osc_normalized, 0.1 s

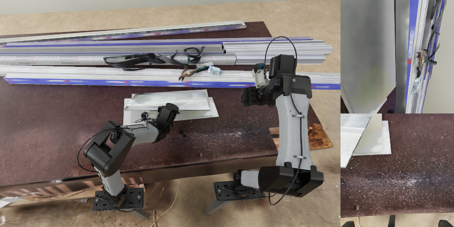R 281 -305 369, 48 0 -88, 0 -100 0, 76. L 386 28 173, 84 -10 -53, 53 -1 85, 4. Camera -142 37 970, 53 -3 -84, -7 -100 -1

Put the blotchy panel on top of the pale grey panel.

[0.000, 0.000, 0.000, 0.000, 0.000, 0.000, -0.65, 0.026, -0.063, -0.016, 0.002, -0.005, -0.003, 1.00]
